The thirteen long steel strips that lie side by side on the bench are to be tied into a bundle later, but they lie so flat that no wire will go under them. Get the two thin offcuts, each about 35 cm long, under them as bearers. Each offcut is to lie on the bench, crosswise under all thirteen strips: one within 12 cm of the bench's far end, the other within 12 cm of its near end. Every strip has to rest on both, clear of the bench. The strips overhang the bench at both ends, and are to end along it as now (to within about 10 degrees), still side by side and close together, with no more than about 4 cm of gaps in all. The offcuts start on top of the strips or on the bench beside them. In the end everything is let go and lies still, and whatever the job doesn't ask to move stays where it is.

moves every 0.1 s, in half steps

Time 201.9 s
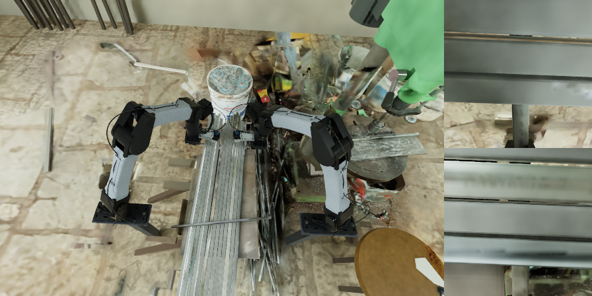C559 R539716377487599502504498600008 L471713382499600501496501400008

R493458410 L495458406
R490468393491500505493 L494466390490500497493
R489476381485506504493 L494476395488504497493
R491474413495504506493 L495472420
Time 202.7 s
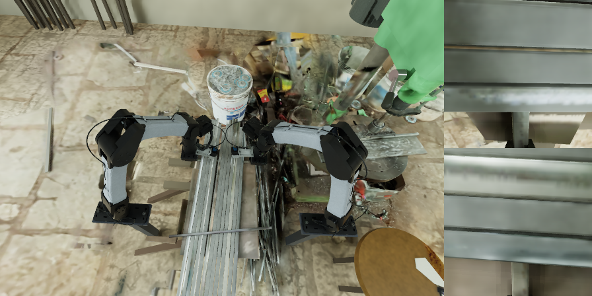C559 R537715355489599499503501600008 L469713360497600495497495400008

R499484462499504506493 L502478470505502494493
R501486467501504507493 L502482474505502494493
R502490474499502506493 L503486481504502493493
R502494479496502507493 L503490486501502494493
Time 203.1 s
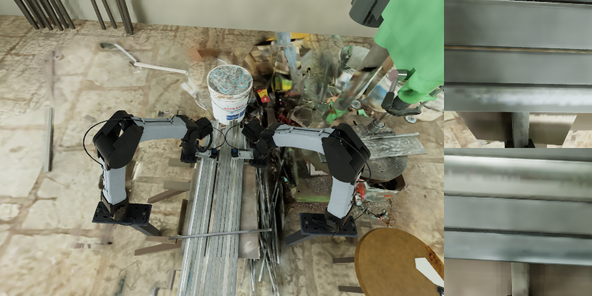C559 R537715354489599501503499600008 L469713359497600498497498400008

R502498483495502506493 L502496487499502493493
R502500487495502506493 L501500489
R502500487495502506493 L499498488
R503500486495502506493 L499498488
R503500486495502506493 L499498488
R503500486495502506493 L499498488
R503500486495502506493 L499498488
R503500486495502506493 L499498488
R501500485495502506493 L499498488
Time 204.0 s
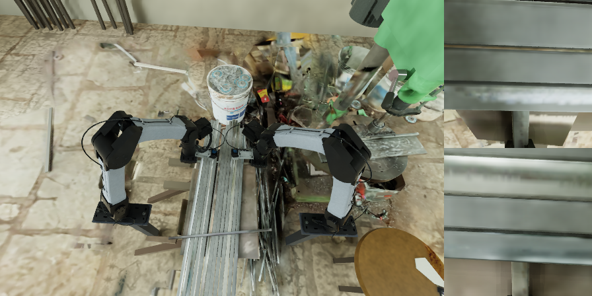C559 R537715354488599502503498600008 L469713359498600499497499400008

R501500485493502505493 L501498489
R501500485494502504493 L501498489
R500500487494500504493 L501498489
R500500487495500502493 L501498489
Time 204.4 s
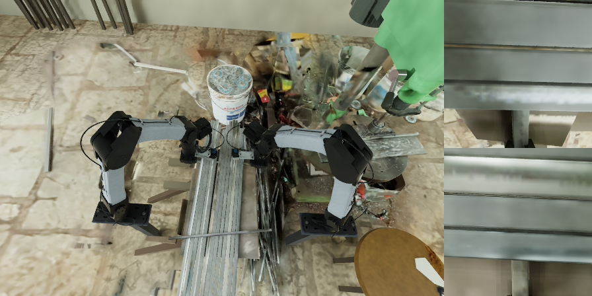C559 R537715354486599502504499600008 L469713359499600499496499400008

R501500489 L502498492
R501500494 L503498495
L503498495
L502498496
